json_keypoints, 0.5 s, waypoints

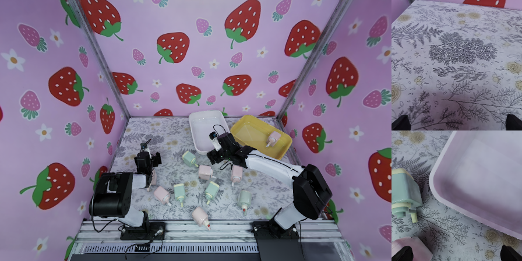R 350 -45 147, 56 36 -74, 55 -84 1, 84. L 376 335 70, 85 17 -50, 20 -98 0, 90. Camera -115 57 889, 64 0 -77, 0 -100 -1
{"right": {"points": [282.4, -87.4, 236.3, 321.8, -1.2, 146.3, 378.6, -87.9, 147.8]}, "left": {"points": [274.0, 315.0, 129.6, 386.8, 281.6, 69.9, 365.4, 389.1, 69.9]}}

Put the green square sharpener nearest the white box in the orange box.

{"right": {"points": [270.6, -24.6, 216.7, 287.0, 70.1, 128.1, 364.1, 0.6, 128.9]}, "left": {"points": [274.1, 315.0, 129.7, 386.9, 281.7, 70.1, 365.5, 389.2, 70.1]}}
